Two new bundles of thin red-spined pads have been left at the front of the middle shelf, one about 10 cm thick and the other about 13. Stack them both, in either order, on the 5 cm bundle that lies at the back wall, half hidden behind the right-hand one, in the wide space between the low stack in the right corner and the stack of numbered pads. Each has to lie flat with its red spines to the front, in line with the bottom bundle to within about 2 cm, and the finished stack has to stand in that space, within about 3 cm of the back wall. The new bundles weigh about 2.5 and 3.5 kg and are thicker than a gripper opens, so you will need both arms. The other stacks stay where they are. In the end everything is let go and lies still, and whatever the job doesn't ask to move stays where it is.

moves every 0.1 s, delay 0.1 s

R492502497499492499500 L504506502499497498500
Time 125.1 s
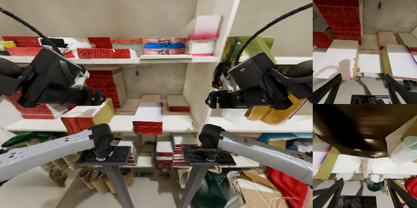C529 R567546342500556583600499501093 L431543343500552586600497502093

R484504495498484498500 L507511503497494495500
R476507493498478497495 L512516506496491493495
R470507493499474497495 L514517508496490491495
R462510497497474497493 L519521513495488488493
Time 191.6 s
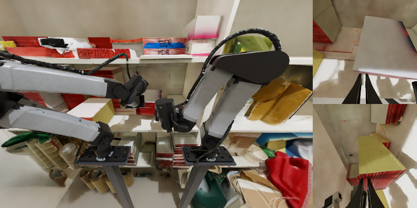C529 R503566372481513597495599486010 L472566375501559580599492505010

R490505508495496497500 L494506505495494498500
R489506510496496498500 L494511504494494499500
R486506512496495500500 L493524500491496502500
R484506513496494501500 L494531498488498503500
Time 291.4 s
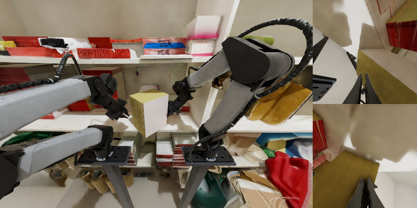C529 R514586368444583504557542430010 L462573352534580549558441555009

R500499498496502504500 L508486521525508503500
R499499497495502505500 L509489523518505500500
R494499478487499508500 L513480529518503497500
R490499459479497509500 L516469533521503494500
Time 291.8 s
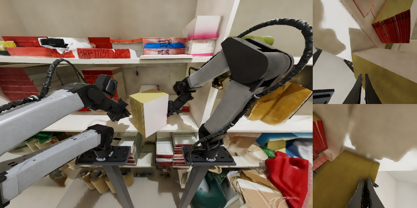C529 R514586368442582503556542429010 L464572354537573557562435544009

R487497446474495511500 L516461534523502492500
R485495433467494513500 L515459532522502491500
R484493425464493514500 L516458530521502490500
R483490417460492515500 L518452533523502487500
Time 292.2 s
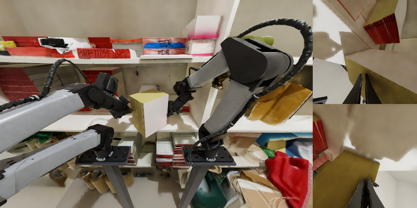C529 R514586368442582503556542428010 L466569358539569561561431539009

R482489416461491516500 L518452534522502486500
R482489415461490516500 L518453535521503484500
R482488416462490516500 L520453535520504483500
R481487417464489516500 L522453533519505483500
R480487419465488517500 L523453532519506483500
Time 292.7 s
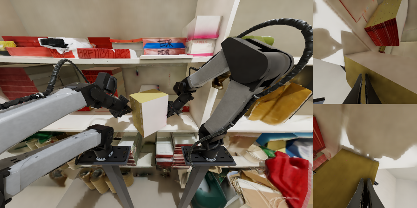C529 R514586365442581500556539427010 L465569360539569561557430543009

R480486420467488517500 L524453531519507482500
R479485423468487518500 L525454529519508481500
R478485424469487518500 L526454529518509481500
R478484427471487518500 L528455527518511481500
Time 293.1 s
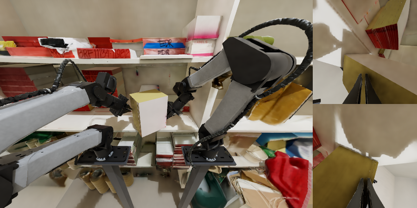C529 R513586362442581496557537427010 L464569362539569561551429548009

R477483430472487519500 L529455526517512481500
R477483433473488519500 L531456524516513480500
R477482436475488520500 L532456521515514480500
R476481440477488520500 L533457519515515479500
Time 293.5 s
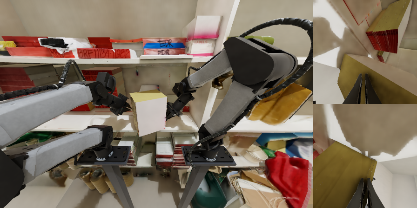C529 R513585359442581492559535427010 L463569365540569560547428551009

R475480442478488520500 L534457518514515479500
R475480445479488520500 L535458516513516478500
R474479450481489521500 L536459515512517478500
R500500500500500500500 L500500500500500500500
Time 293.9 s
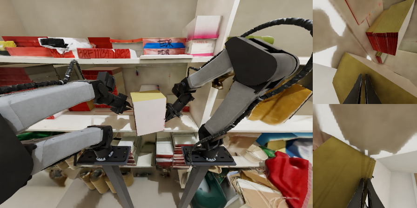C529 R512585357441580488560534428010 L463569366543569559541427555009

R500500500500500500500 L500500500500500500500
L502499499
L501498502
L501497504
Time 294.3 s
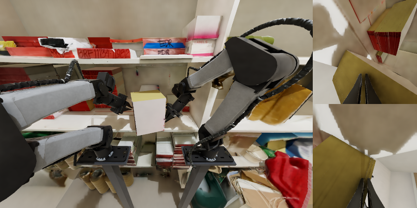C529 R512585356441580488561534428010 L463570365543570557541428556009

L502496505503501500500
L502496505504501500500
L502496505504501500500
R501501501 L502497507504501499500
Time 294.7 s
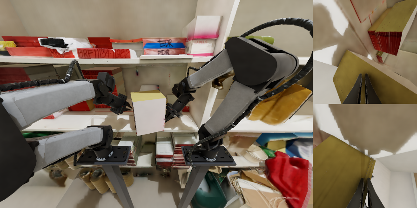C529 R512585356441580488561534428010 L463570366543570557541428556009

R502501502 L502498509503502499500
R494497494496498505500 L510491510506505496500
R487492484493497510500 L519482513510509492500
R482487478491495513500 L524474512513511490500
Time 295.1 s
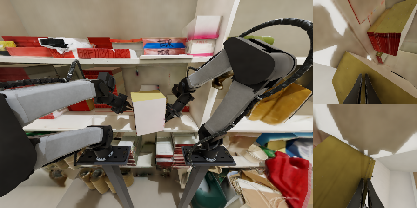C529 R512585356442580487561533428010 L463570367543570558541428556009

R478483472488494517500 L529467513516514487500
R475480469487493520500 L533463514517516485500
R472477466485492522500 L536460514518518483500
R472477467486492522500 L537461513517518483500
R473477469487493522500 L537463510515518482500
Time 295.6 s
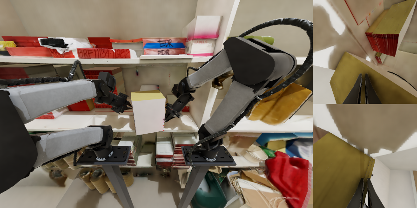C529 R511584354440578484561532428010 L463569369543568559541427554009

R474478473488493522500 L537466506513518481500
R475479475489494522500 L537468503511518481500
R476480476490494521500 L538470501509518481500
R476481478491494521500 L538471500507518480500
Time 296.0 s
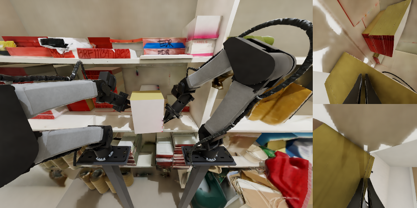C529 R510584352437575480561531427010 L464568371545566561540425552009

R477481480492494520500 L538472498506519480500
R477481482493494520500 L539474496505519479500
R478482483494494519500 L539475494504519479500
R478482484494495519500 L539476493503519479500
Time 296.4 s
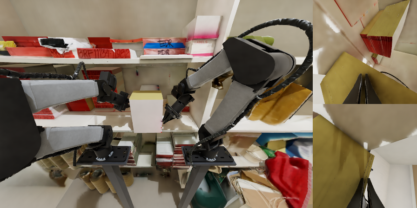C529 R509583350435572477561531427010 L465568374547564561538423552009

R478483485495495519500 L539477491503519479500
R478483486496495519500 L539478490502520479500
R478483488497495519500 L540479488501520479500
R478483489498495519500 L541480487500521478500
